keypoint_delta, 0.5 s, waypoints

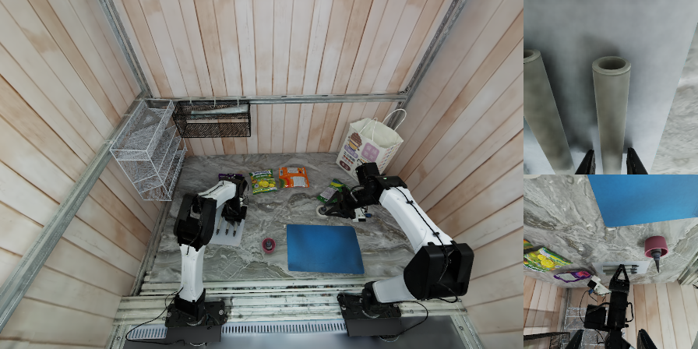R 236 697 416, -65 74 14, -22 -1 -97, 39. L -134 888 460, -1 99 -14, 99 -1 -12, 24. Camera 905, -1 76 64, 100 2 0

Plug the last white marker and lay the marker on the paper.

R500500500501500504499500496 L458423486524498569502500572
